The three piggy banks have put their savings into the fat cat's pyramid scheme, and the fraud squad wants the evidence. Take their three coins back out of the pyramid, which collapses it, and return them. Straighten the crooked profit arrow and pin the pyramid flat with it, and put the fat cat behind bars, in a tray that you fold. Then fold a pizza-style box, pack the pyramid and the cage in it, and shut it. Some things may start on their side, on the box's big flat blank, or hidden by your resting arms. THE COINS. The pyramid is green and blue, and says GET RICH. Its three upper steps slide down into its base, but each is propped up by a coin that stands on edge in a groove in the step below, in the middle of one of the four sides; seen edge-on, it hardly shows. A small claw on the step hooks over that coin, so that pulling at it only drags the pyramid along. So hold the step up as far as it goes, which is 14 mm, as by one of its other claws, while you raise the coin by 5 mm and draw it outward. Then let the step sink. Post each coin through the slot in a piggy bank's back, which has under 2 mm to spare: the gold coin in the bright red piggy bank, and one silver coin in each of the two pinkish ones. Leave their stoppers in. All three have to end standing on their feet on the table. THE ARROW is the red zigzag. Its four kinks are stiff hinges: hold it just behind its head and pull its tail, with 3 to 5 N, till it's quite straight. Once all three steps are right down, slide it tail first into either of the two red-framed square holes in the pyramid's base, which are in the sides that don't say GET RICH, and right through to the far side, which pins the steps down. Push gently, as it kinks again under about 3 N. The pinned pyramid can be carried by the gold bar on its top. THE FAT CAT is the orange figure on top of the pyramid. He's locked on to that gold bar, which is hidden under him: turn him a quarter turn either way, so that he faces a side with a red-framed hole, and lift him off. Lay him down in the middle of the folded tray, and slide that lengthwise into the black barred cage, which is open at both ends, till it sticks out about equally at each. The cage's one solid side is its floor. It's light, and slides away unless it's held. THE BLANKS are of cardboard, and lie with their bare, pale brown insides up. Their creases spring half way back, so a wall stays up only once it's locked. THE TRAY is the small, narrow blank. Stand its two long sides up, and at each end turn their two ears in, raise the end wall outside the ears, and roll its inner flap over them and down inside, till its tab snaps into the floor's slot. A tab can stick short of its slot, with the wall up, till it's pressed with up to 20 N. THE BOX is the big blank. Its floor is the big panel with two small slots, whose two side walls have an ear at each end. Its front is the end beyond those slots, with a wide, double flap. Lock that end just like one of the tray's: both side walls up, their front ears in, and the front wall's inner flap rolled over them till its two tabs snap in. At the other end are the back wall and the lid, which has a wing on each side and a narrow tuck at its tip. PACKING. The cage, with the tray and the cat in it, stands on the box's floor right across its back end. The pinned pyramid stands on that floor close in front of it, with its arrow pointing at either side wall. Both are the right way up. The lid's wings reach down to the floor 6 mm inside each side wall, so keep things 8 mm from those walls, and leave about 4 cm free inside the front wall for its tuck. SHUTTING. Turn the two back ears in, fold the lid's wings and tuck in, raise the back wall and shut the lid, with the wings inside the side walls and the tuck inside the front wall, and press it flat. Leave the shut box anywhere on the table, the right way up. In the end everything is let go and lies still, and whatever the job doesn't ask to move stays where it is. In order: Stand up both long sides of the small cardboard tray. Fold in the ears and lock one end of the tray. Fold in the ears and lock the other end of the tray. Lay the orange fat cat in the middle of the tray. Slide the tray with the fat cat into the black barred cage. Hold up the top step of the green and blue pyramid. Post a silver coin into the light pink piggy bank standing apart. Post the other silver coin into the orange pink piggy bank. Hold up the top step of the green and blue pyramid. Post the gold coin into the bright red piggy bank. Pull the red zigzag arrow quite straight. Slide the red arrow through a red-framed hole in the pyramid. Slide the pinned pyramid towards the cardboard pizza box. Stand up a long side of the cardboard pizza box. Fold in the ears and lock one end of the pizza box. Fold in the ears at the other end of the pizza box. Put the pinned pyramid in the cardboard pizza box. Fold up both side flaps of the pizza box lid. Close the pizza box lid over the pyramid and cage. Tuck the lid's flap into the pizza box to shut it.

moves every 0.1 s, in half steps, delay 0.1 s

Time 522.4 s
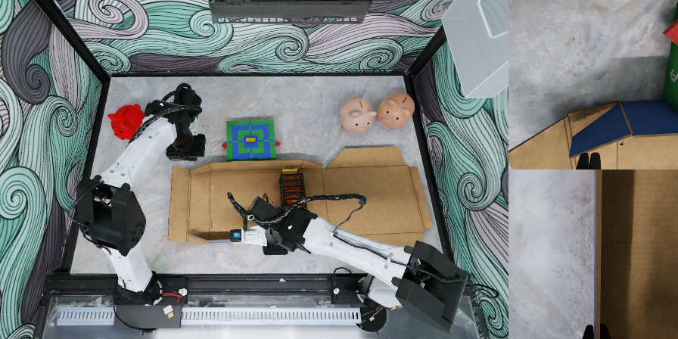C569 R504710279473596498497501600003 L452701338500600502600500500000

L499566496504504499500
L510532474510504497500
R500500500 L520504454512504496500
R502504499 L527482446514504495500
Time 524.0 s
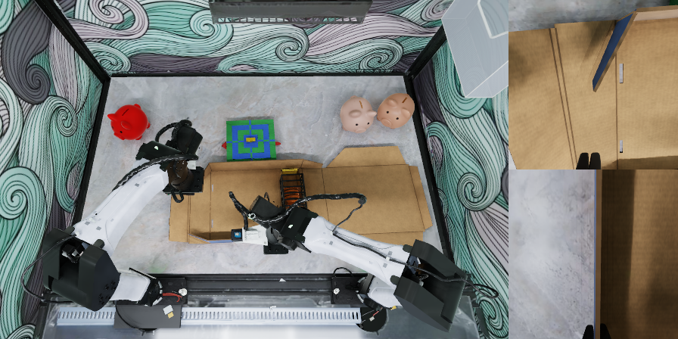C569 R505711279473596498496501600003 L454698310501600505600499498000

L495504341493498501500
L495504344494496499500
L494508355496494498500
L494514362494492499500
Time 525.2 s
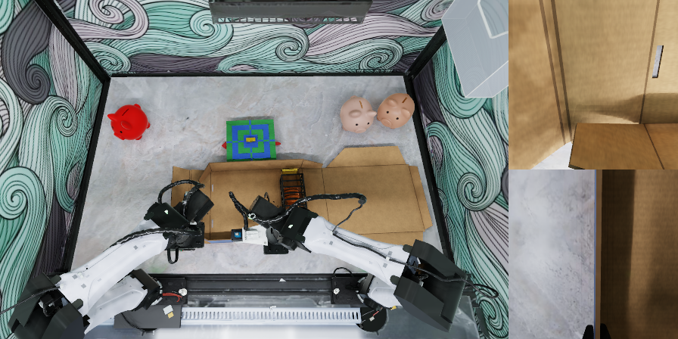C569 R505711279473596498496501600003 L453711281497600497600503504000

L532494544508510494500
L522496528505508496500
L508478519505506496500
L498456517505504496500
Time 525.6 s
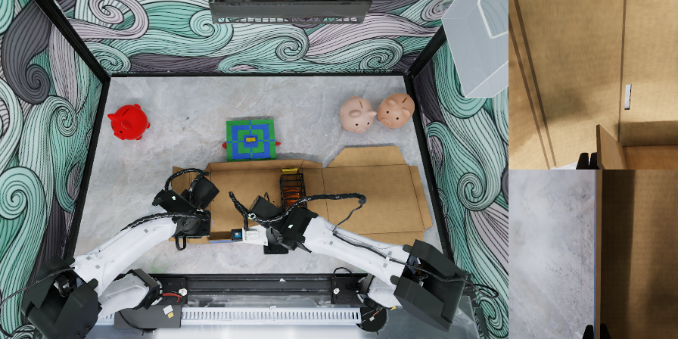C569 R505711279473596498496501600003 L457711286498600499600502502000

L477430523504504489514
L460414524505504484506
L432430530508504461506
L415454531510506441500
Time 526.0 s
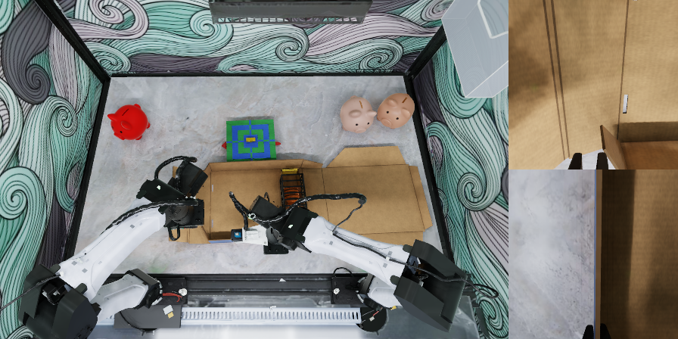C569 R505711279473596498496501600003 L452702293504600503600496506006

L409478533511510426507
L421492531514518418505
L445500530520524416507
L459504532525526415505
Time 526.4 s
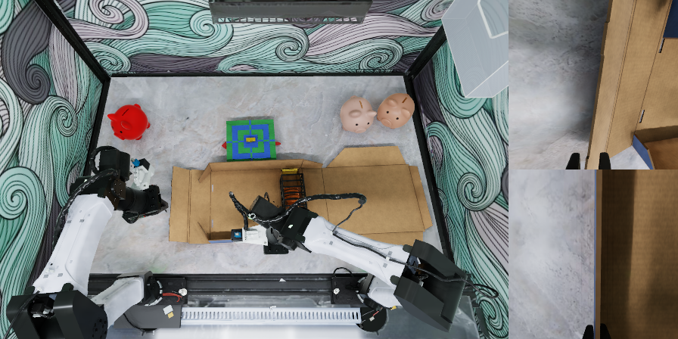C569 R505711279473596498496501600003 L429700301538592508590461519013

L484520528529526429500
L498534524531522445500
L523542513529518462500
L536544507525514473500
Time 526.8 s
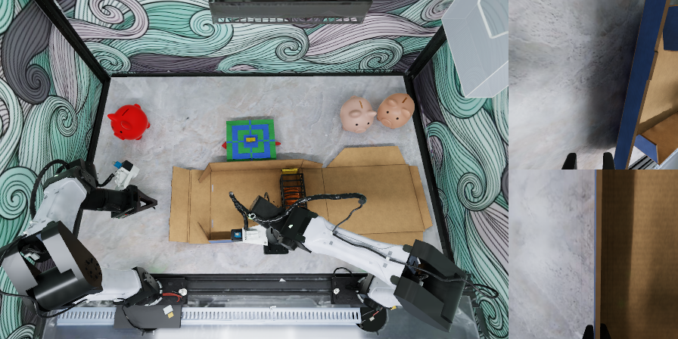C569 R505711279473596498496501600003 L424707304563577510576436512016

L548528506520508480500
L553512509517506486500
L550500509514504489500
L546494507510502490500
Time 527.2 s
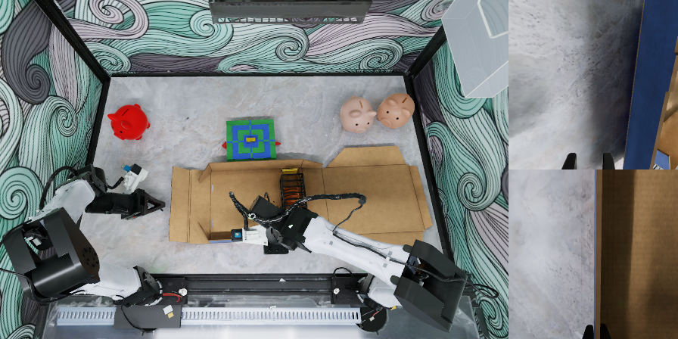C569 R505711279473596498496501600003 L429713304567574510574433506016

L529490505510498490500
L522486503508498491500
L520484500508498491500
L519484498507500492500
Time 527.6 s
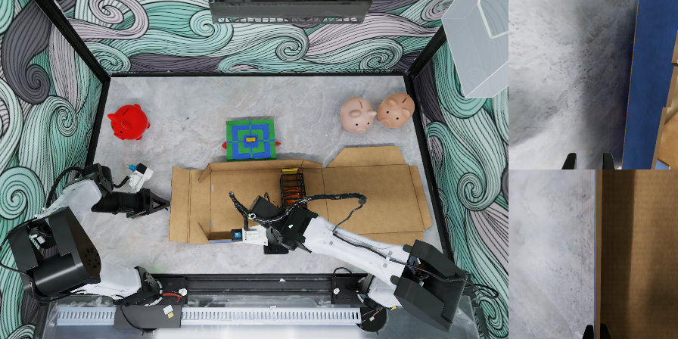C569 R505711279473596498496501600003 L431713305567573511573432506016

L520484497507500492500
L520486497507500492500
L520486497507500492500
L519486495507500492500
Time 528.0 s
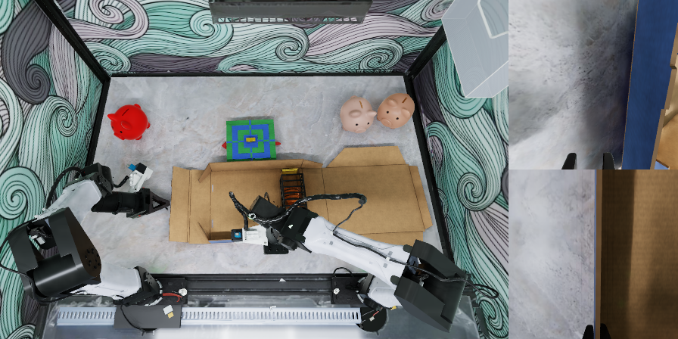C569 R505711279473596498496501600003 L431713306567574512573432506016

L521486494507502492500
L521486494507502492500
L519486495505502491500
L519486495505502491500
L519486495507502492500
L519486495507502492500
L521486494505502491500
L519486495505502491500
L519486495507502492500
L519486495505502491500
L519486495505502491500
L519486495507502492500
L519486495507502492500
L519486495505502491500
L519486495505502491500
L519486495507502492500
L519486495507502492500
L528480493509502488500
L535474490511502484500
L535474490511502484500
L529476492510502487500
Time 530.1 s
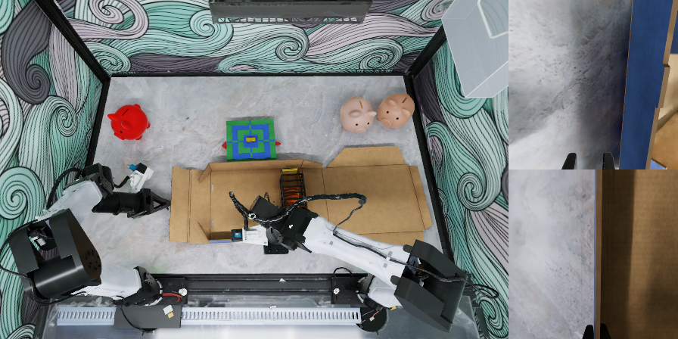C569 R505711279473596498496501600003 L432712305568572513572431505016

L520484497508502491500
L513490497505502494500
L509496498502500496500
L506496498
L506496498
L509496498
L509496498
L509496498
L509496498
L509496498
L509496498
L509496498
L509496498
L506496498
L506496498
L506496498
L506496498
L506496498
L506496498
L506496498
L506496498
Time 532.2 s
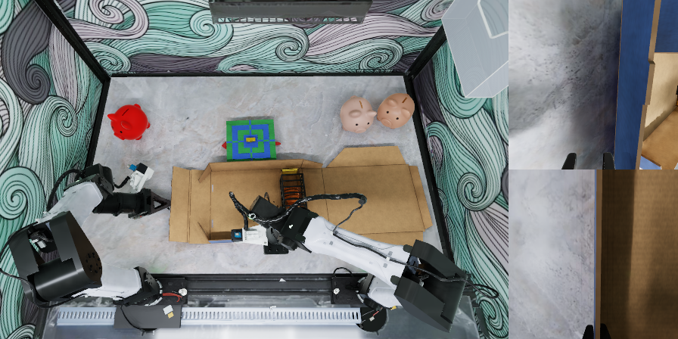C569 R505711279473596498496501600003 L433712305569571514572430505016

L506498498
L505498496
hold
hold
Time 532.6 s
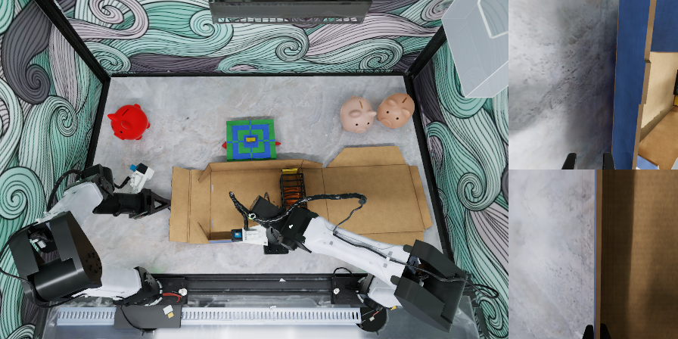C569 R505711279473596498496501600003 L433712305570571514571429505016

hold
L516496501
L532494503
L541472504500502500509
L539452505497498500509
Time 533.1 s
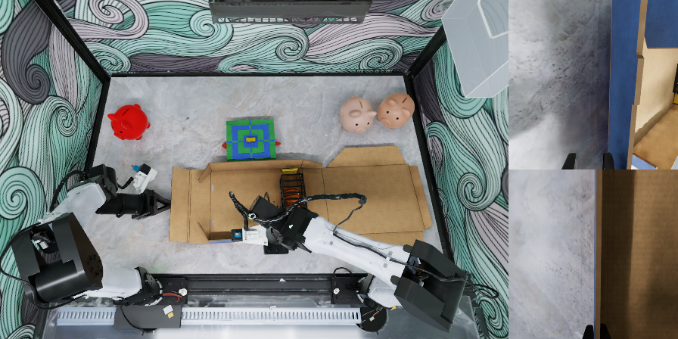C569 R505711279473596498496501600003 L437711304570571512571429503019

L539446510499494496521
L544448514501494492517
L554460514502494486525
L563472512500494480516
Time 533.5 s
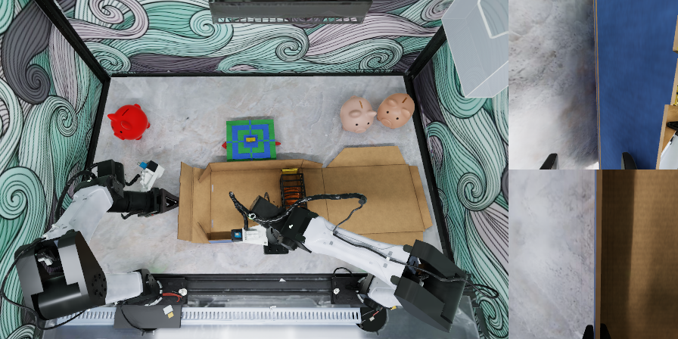C569 R505711279473596498496501600003 L444705305571569512570428501047

L570486512500494477522
L574496511499494476515
L569500514500494477510
L560500519502492480500
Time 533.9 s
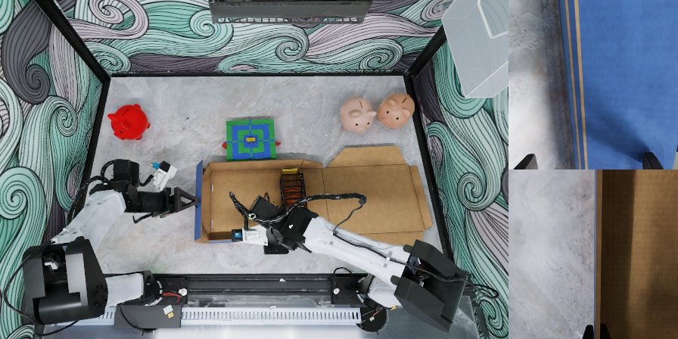C569 R505711279473596498496501600003 L453705304577563511563423502070

L553506522501492482506
L549514520498492484505
L541522524500492497496
L535530526502492509494
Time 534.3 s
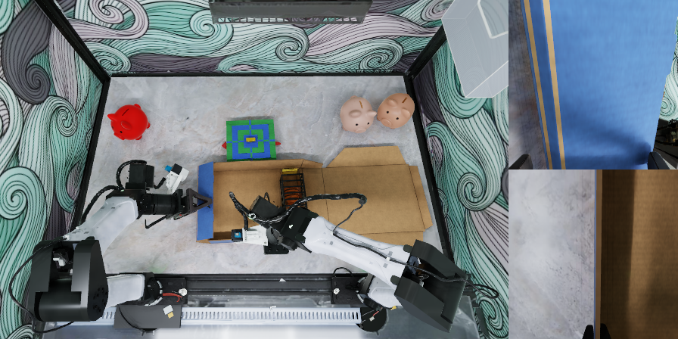C569 R505711279473596498496501600003 L463708303582557510556418505074

L522516528505492519492
L509502528506492524495
L502498526505492526491
L500496526507492528494
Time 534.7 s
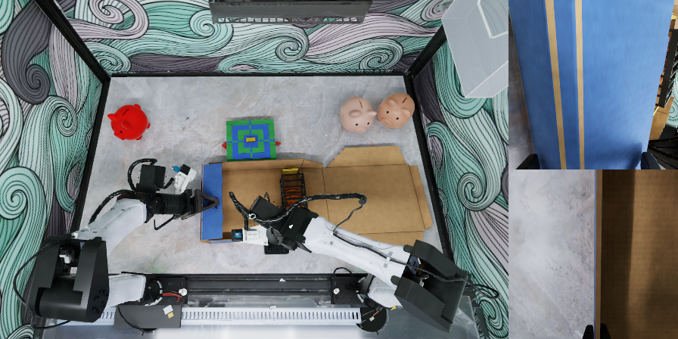C569 R505711279473596498496501600003 L466710304577563510563423506064

L500498526506494531492
L498498524506494533495
L498498524505494536493
L496498524507494538495
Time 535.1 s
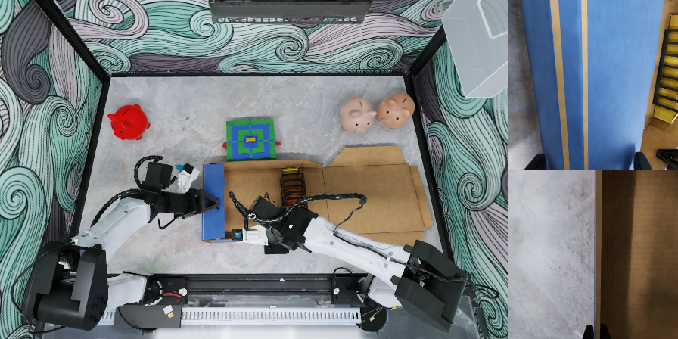C569 R505711279473596498496501600003 L466711304567574510574433506055

L494504522505494539495
L493512521502494542500
L489518519502494544500
L488524517500494546500
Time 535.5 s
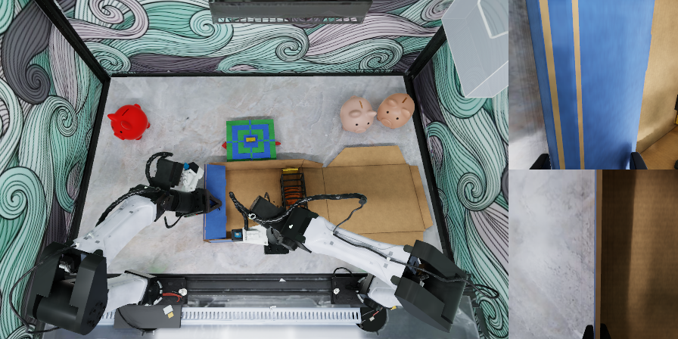C569 R505711279473596498496501600003 L467712304554584508584446504051

L485528517500492546495
L482528516500492546495
L479528516502490544495
L479528516502490544500
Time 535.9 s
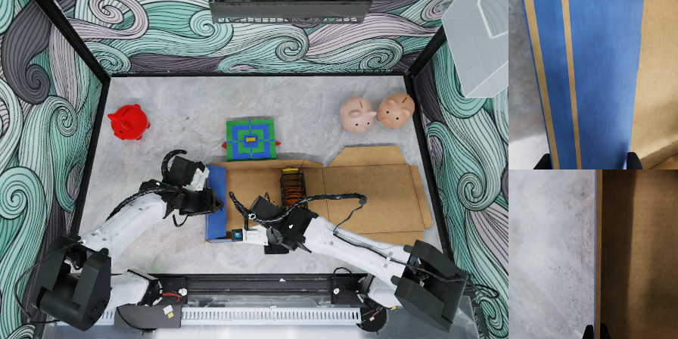C569 R505711279473596498496501600003 L467715304539592507592461503046

L477524516503490543494
L475520517503492543495
L472518517503492543493
L472518517504492545495
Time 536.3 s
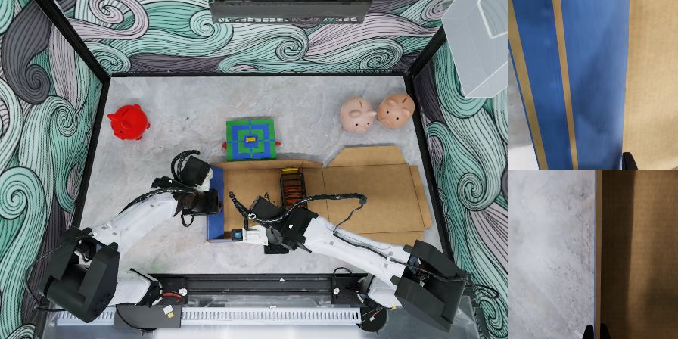C569 R505711279473596498496500600003 L467717304525597506597475502039

L472516517504492545491
L472512517507492545493
L471508518506492543490
L472506517508492542493
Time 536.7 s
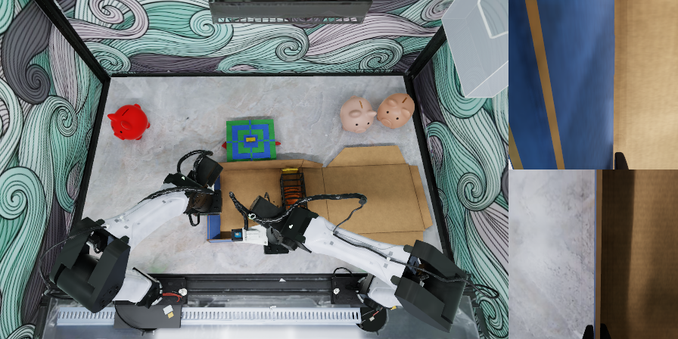C569 R505711279473596499496500600003 L466719304511599506599489501029

L465500514507492532482
L461496512508494524485
L461492512509496515491
L467492510507498512500
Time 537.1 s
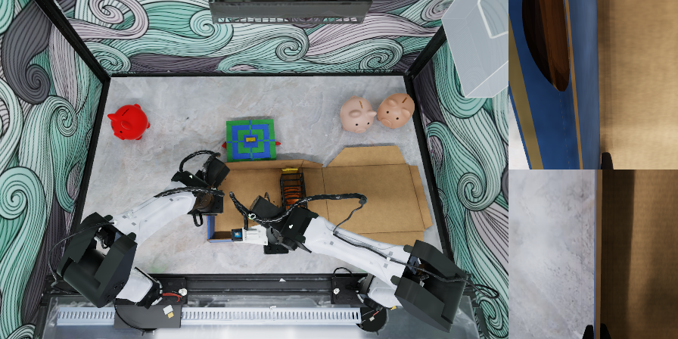C569 R505711279473596499496500600003 L464719304500600506600500503013

L471492508507498512494
L473494508507500512495
L473494508507500512500
L478494507507500512500
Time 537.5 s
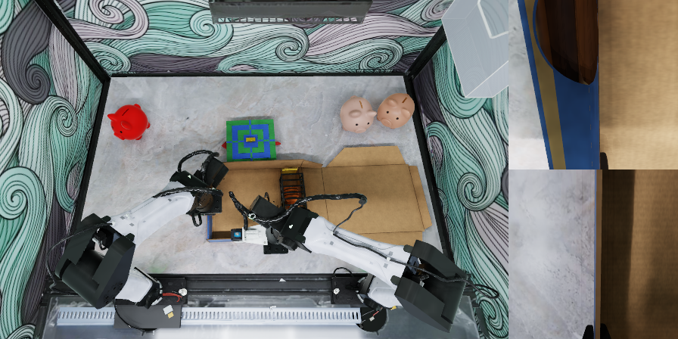C569 R505711279472596499496500600003 L463719304500600507600500503008

L478494507507500512500
L478494507507500512500
L483494511507500509492
L489494511508498507492
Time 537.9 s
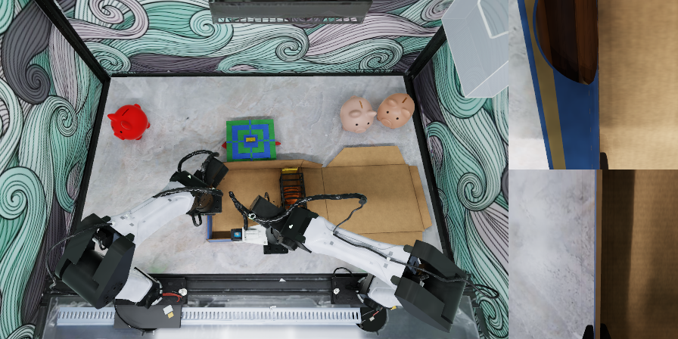C569 R505711279472596499496500600003 L463719304500600507600500503008

L495494514510498503493
L501492514510498500493
L503494513510498500493
L502494516510498500493
L499494516508498501493
L499494516508498501493
L499494516508498501493
L499492516508498501493
L499492516508498501493
L501494517510498500493
L501492517510498500493
L501492517508498501493
L501494514508498501493
L501492514508498501493
L501494517510498500493
L501494517510498500493
L501492517508498501493
L501494514508498501493
L499494516508498501493
L501492517510498500493
L501492517510498500493
L499494516508498501493
L499494516508498501493
L499494516508498501493
L502494516508498501493
L502494516510498500493
L501492517510498500493
L499494516508498501493
R500500500500500500514 L499492516508498501514
R498500501500500500509 L499492516508498501506
R500500500500500500506 L501492517508498501500
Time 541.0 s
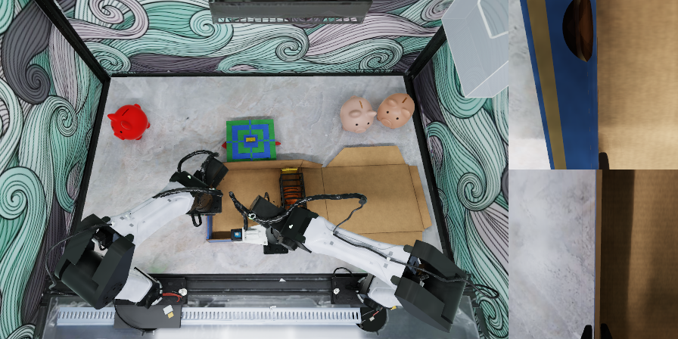C569 R505711279473596498495501600013 L463719304500600507600500503017

L499494516508498501500
L499492516508498501500
L499492516508498501500
L501494514508498501500
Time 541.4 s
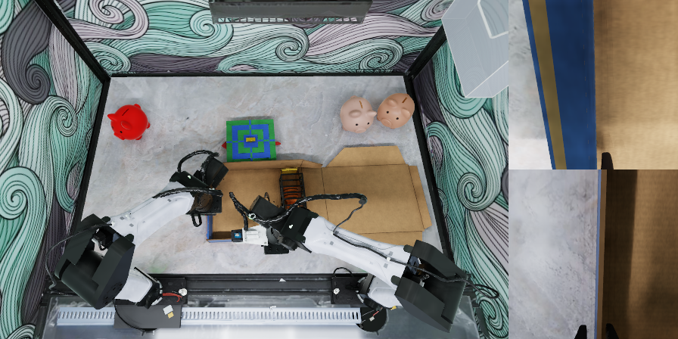C569 R505711279473596498495501600012 L463719304500600507600500503014

R498500501499504498511 L501494514508498501512
R498500501499504498511 L499492516508498501512
R498500501500504500506 L499492516508498501507
L499494516508498501500
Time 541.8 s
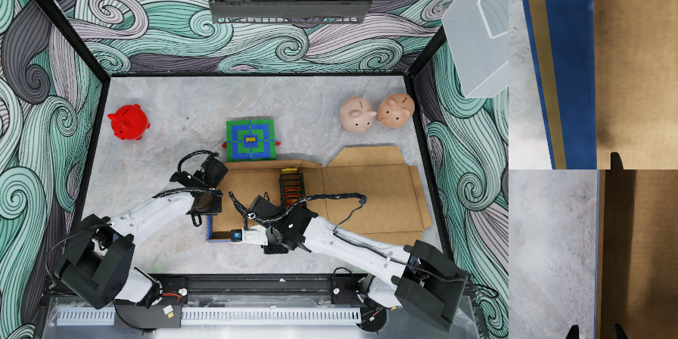C569 R505711279473596498495500600022 L463719304500600507600500503025

L499494516508498501500
L499492516508498501500
R502470499501504502500 L501464517508498501500
R503436500502502503500 L502438516508498501500
R516408505503514500500 L504394518508500501500
R530390509506524498500 L503364520510504500500
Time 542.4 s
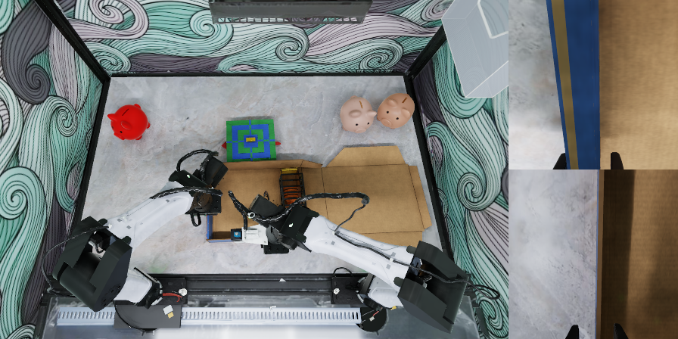C569 R504705279472596499496500600022 L463713305500600507600500503025

R574432498500548487495 L512384551516524495500
R615480489490568477495 L518418575521542494500
R637512484483584472492 L525450597525562493500
R643522482482592471495 L529462612529576492500
